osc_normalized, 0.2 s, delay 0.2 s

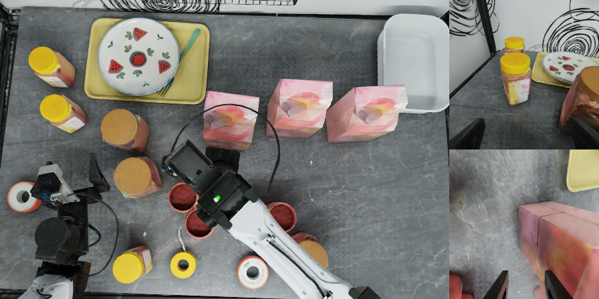R 374 0 108, 43 -6 -90, 89 -11 44, 40. L 356 323 108, 95 21 -23, 22 -98 3, 90. Camera 277 3 865, 15 -1 -99, 2 -100 1

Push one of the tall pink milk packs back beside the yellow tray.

[0.027, 0.012, -0.115, -0.001, -0.001, 0.003, 0.12, 0.000, 0.000, 0.000, 0.000, 0.000, 0.000, -1.00]
